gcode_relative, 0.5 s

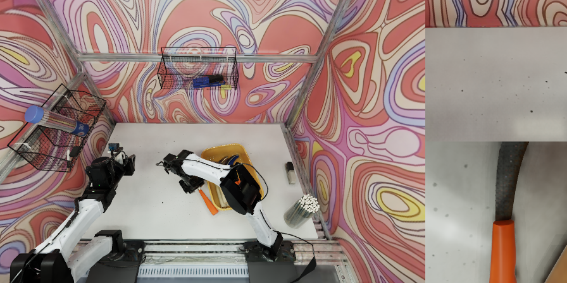R 248 -1 82, 8 -19 -98, 56 -80 20, 31. L 336 305 200, 93 -2 -36, -2 -100 0, 50. Camera -139 -72 883, 64 0 -77, 0 -100 0

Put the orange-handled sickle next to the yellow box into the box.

T1 G91 G1 X0.3 Y0.3 Z-0.2 A0.0 B0.0 C0.0 S32.7
T2 G91 G1 X0.0 Y0.0 Z0.0 A0.0 B0.0 C0.0 S50.8
